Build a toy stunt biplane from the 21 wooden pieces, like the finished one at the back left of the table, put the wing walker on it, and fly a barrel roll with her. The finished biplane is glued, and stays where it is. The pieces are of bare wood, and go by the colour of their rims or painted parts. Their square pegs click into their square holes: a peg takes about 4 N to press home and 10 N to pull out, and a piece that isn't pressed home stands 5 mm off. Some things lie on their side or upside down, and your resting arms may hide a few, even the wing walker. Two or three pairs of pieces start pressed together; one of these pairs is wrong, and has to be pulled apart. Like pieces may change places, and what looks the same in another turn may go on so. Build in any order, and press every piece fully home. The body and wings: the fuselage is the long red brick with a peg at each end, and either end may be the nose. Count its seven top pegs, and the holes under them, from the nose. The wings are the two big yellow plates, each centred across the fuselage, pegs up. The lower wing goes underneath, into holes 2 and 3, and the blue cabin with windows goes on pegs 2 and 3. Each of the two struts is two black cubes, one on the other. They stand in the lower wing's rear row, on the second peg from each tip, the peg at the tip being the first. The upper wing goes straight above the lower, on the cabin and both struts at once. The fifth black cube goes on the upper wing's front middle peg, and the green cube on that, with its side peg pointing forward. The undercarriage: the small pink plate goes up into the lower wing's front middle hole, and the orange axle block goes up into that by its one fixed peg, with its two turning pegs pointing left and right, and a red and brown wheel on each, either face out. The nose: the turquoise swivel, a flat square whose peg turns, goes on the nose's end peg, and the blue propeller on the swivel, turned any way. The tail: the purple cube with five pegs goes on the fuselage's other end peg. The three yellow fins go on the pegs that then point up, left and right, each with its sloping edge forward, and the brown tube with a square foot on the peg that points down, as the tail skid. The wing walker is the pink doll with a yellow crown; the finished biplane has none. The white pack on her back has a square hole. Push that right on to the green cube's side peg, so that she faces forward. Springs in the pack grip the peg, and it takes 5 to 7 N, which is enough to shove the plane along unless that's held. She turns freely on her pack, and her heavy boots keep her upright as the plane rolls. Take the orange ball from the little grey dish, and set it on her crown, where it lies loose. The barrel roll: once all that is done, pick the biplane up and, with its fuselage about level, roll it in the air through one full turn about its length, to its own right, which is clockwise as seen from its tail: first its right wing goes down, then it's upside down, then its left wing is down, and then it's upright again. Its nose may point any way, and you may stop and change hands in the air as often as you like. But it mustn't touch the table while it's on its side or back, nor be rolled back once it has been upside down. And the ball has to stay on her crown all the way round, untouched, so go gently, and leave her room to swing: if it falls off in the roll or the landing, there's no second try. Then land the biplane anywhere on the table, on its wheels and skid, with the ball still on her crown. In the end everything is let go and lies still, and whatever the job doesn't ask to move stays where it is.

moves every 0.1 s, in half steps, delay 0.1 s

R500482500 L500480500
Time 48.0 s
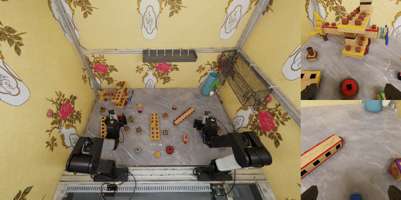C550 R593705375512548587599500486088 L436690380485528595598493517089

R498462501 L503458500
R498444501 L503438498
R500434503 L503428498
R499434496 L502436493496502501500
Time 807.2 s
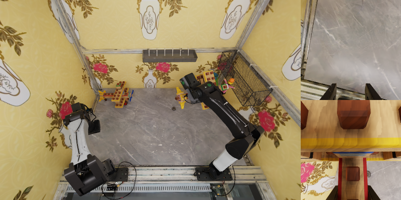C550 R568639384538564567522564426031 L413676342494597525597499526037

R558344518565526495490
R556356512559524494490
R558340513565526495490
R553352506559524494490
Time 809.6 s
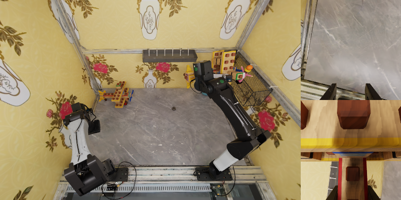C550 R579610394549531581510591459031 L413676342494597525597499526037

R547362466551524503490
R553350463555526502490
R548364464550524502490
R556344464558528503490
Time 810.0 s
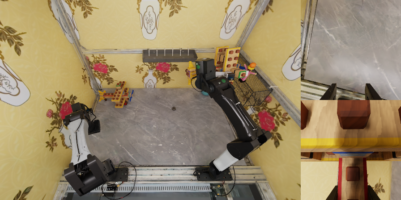C550 R581604395552525582510594466031 L413676342494597525597499526037

R550354460554526503490
R547366460549524504490
R548360457552524505490
R552350456557526504490
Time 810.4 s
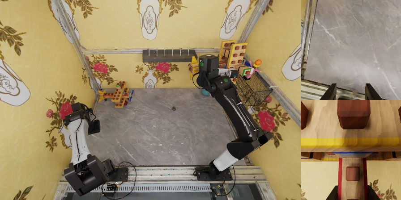C550 R583598395556517581509596474031 L413676342494597525597499526037

R548358457552524505490
R548352452555524505490
R547354450553522506490
R544364452551520506490
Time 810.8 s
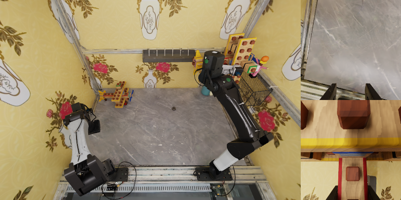C550 R586589394560508580508598484031 L413676342494597525597499526037

R540372453548518506490
R535388457542516505490
R527402460537512504490
R521416465534508504490
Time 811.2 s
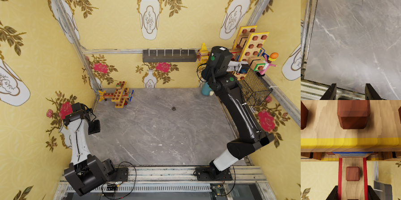C550 R590580392565499576508600495031 L413676342494597525597499526037

R516426469529506505490
R515432470527504505490
R513436472524504504490
R512438473524502504490
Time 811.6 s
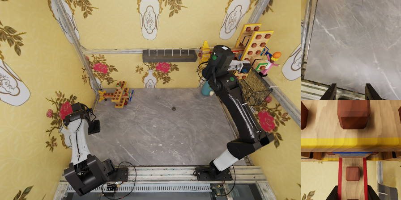C550 R591578391566497575507600497031 L413676342494597525597499526037

R512438473524502504490
R511442476524502504490
R509450480521502504490
R508462484518500504490
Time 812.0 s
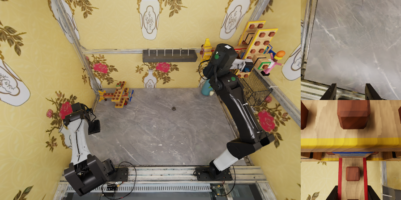C550 R592574390568494574508600501031 L413676342494597525597499526037

R504474489512498503490
R501486492508498504490
R501492494
R499496496
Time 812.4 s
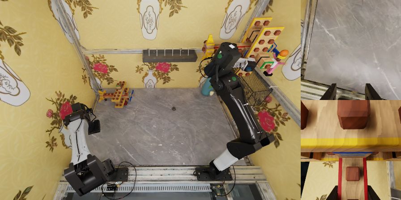C550 R592571389569491572507600506031 L413676342494597525597499526037

R499496496
R499498496
hold
hold
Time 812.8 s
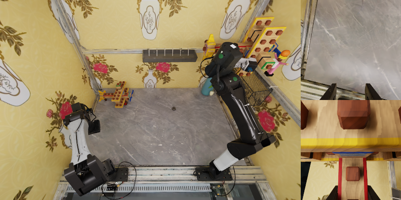C550 R593570387569491572506600508031 L413676342494597525597499526037

R497504505
R495506507
R495506507
R495506507
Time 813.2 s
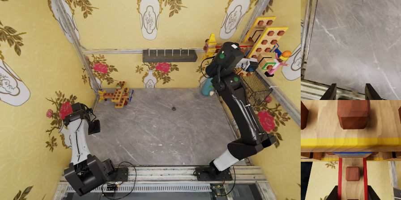C550 R593570387569490572505600509031 L413676342494597525597499526037

R495506507
R495504507
R495502507
R498498504500498497490
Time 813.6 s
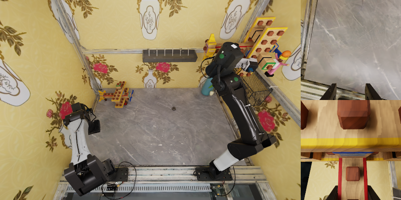C550 R593570387568491572505600508031 L413676342494597525597499526037

R501494504503500498490
R504486502506502498490
R506476498509504498490
R511460491515506496490
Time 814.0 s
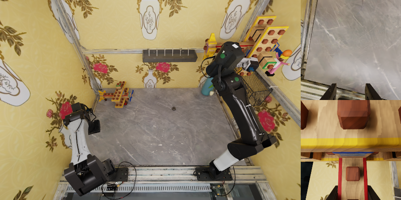C550 R593568387568489573505599509031 L413676342494597525597499526037

R514446486520510497490
R519434480526512497490
R521426475528512496490
R522424470529514495490
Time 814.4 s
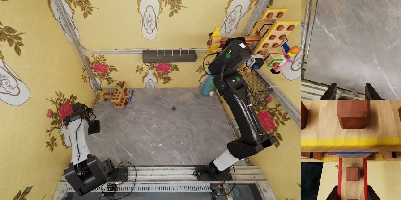C550 R595559383570481569506598521031 L413676342494597525597499526037

R521426468529514495490
R514430469528512493490
R508434471528510490490
R502440473526508487490
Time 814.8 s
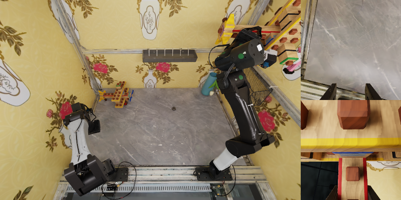C550 R599548376575471560507593536031 L413676342494597525597499526037

R496444475523508484490
R491448476522508480490
R485448478521508475490
R481452482519508472490
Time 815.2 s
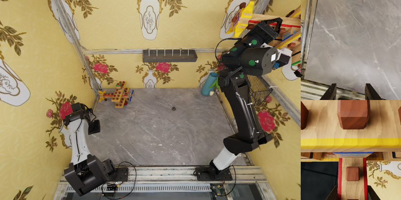C550 R603539366579463548507584553031 L413676342494597525597499526037

R473450485520508467490
R464450490515510460490
R455448498514512453490
R446448502510516449490
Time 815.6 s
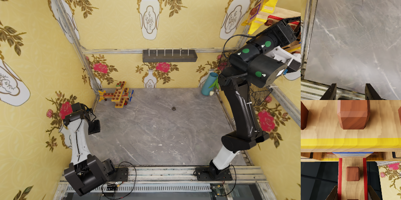C550 R607533352584457533508571570031 L413676342494597525597499526037

R441448506509520444490
R435452508505526442490
R432452511503530442490
R427454514500534442490
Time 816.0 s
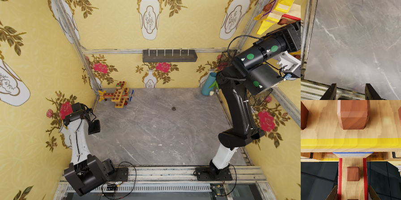C550 R608530343584449518517558580031 L413676342494597525597499526037

R424456520495536442490
R415458529490540442490
R411458539484542441490
R404458550478544443490
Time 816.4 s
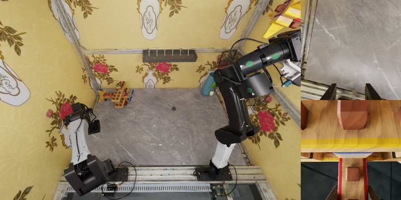C550 R607530330581442492536538585031 L413676342494597525597499526037

R400456564473544443490
R394456576467544445490
R402452598458534449490
R409448618450524456490
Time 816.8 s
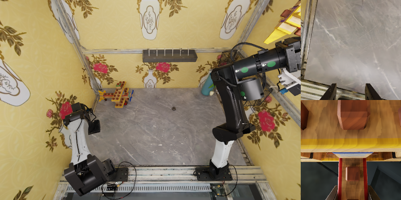C550 R604531321575440471552525582031 L413676342494597525597499526037

R417444634442514459490
R422444643440508463490
R426446645440506466490
R431448641441504467490
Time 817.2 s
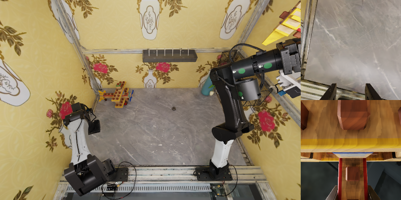C550 R602531320569437465559522578031 L413676342494597525597499526037

R436448635442504469490
R436448606451512467490
R438452580461520467490
R439452548471528467490
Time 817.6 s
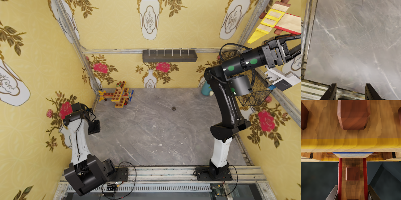C550 R596531328564430467563524574031 L413676342494597525597499526037

R441454529475534469490
R441458521478536469490
R442460523479536471490
R442464523482536471490
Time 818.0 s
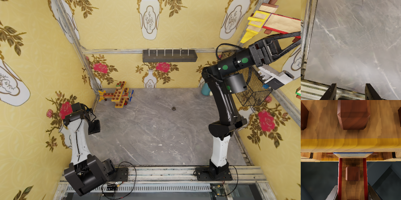C550 R589530328547423456579514560031 L413676342494597525597499526037

R445470523485534474490
R444472526485534474490
R447474529484532477490
R451476531483530478490
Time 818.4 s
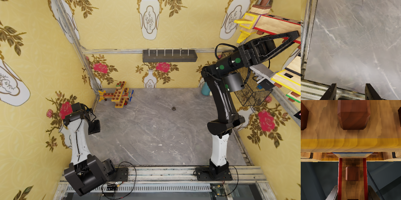C550 R581530326529421447590504544031 L413676342494597525597499526037

R452476533484528480490
R456478532485526481490
R464478519489526483490
R464476519488524484490
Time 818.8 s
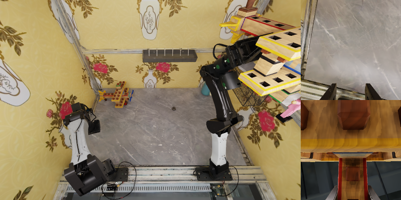C550 R571531327504420441597488522031 L413676342494597525597499526037

R466474524484522487490
R464474529484520487490
R464474531482520486490
R465472530482518486490
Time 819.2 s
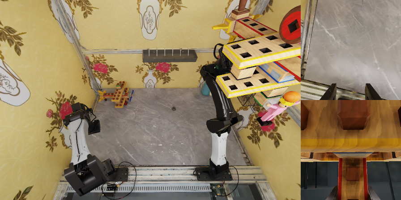C550 R563533327486423438597478505031 L413676342494597525597499526037

R464468536479518486490
R469468525483516488490
R467464523480514488490
R463460534473512488490
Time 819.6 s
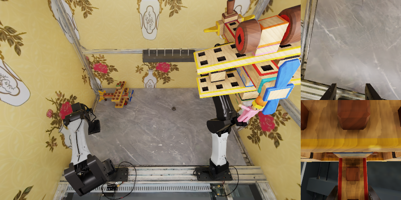C550 R553536328465429439593466486031 L413676342494597525597499526037

R456456545467510488490
R462452535469506489490
R484440518468498498490
R494436518464494500490
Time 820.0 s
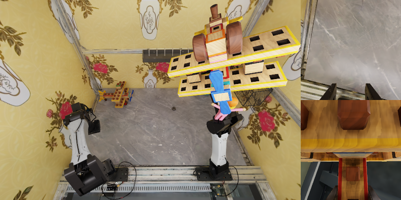C550 R542541332446437444584455470031 L413676342494597525597499526037

R499432524460492504490
R503428520458490505490
R514424512460488511490
R521422504462486513490
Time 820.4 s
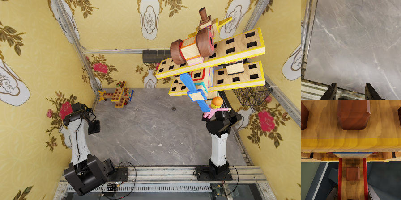C550 R535543336436443449576446465031 L413676342494597525597499526037

R526420497464486516490
R528418493464484519490
R528418490465484520490
R530418489463484521490
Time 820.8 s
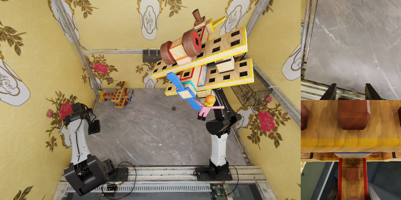C550 R532544338432445451573442463031 L413676342494597525597499526037

R533418490463484521490
R536416487465482523490
R542414482467482526490
R546412481467482529490
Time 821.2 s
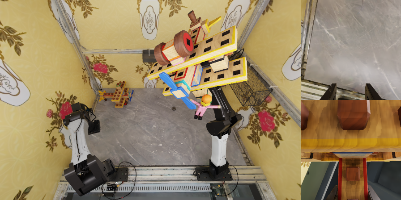C550 R530545339429448453569438463031 L413676342494597525597499526037

R548414483467480529490
R549412484465480530490
R549412484466480532490
R549416484466480532490
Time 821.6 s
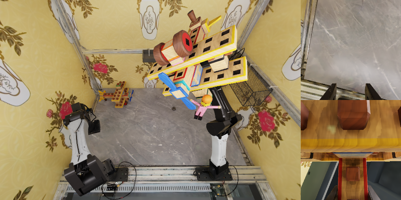C550 R529544338428448454569437464031 L413676342494597525597499526037

R550420489469482532490
R547430498472484532490
R542440515472486532490
R532454531472488530490
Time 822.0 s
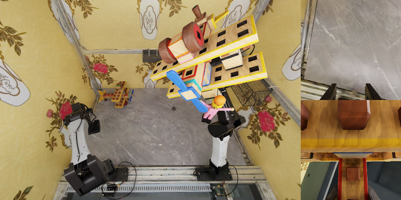C550 R532539332430446453571438467031 L413676342494597525597499526037

R524466537475490527490
R522474531481492525490
R521478524487494523490
R520484515492496519490
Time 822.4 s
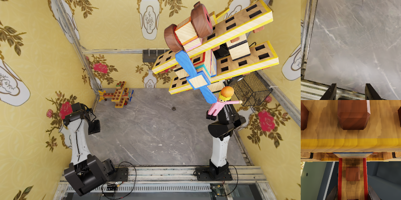C550 R533536335434439456575439474031 L413676342494597525597499526037

R517488509495496517490
R512492506497498512490
R508498504501500507490
hold
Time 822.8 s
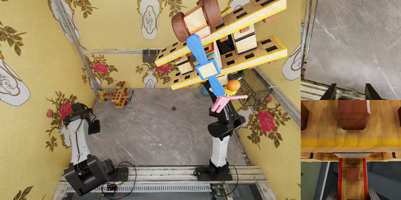C550 R535534336440433457579443478031 L413676342494597525597499526037

R500504497
R501504494
R501504492
R501502489
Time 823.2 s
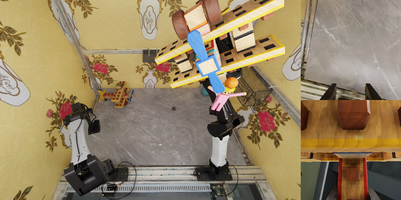C550 R535534338441432458580443479031 L413676342494597525597499526037

R501500489
R499500493
R498500494
hold
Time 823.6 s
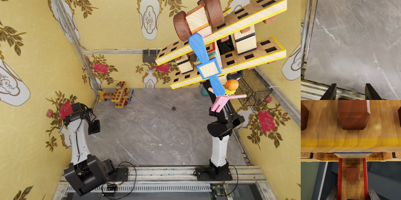C550 R536534336441432456580445478031 L413676342494597525597499526037

R496502501
R497502502
R497502502
R496502501
R490504503499500496490
R485504504498502494490
R476508509497504490490
R464512513496504485490
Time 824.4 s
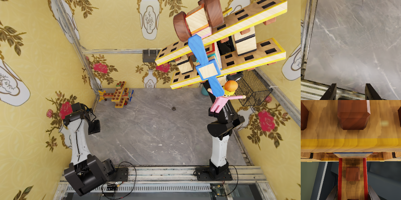C550 R535535337440432457580444477031 L413676342494597525597499526037

R452514510495504478490
R445516508496506475490
R432524513494506469490
R424532520491506466490
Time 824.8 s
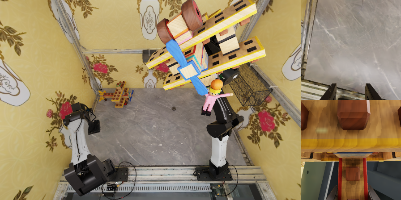C550 R527538341432438460573435477031 L413676342494597525597499526037

R421536516491506466490
R425538508494504467490
R457520488501502479490
R467516478506502482490
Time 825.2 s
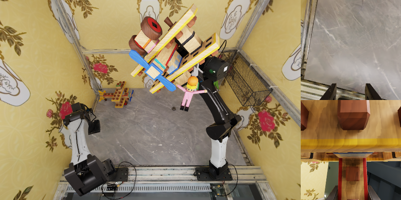C550 R513546349421448467559421484031 L413676342494597525597499526037

R470518472508502484490
R462526471508500481490
R460530468509498480490
R464532467511498481490
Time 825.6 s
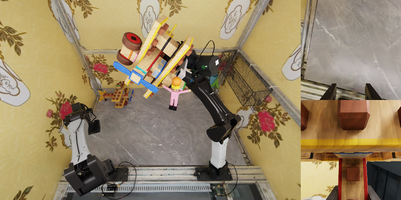C550 R501556353413461471543410492031 L413676342494597525597499526037

R470532468511498481490
R477530465513498484490
R483526460516498488490
R491522453520498490490
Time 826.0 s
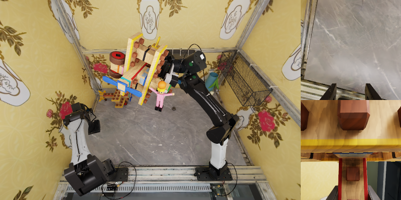C550 R491571359406475475525403504031 L413676342494597525597499526037

R496518450521498491490
R503512446525496493490
R508506445526496495490
R512502447528496496490
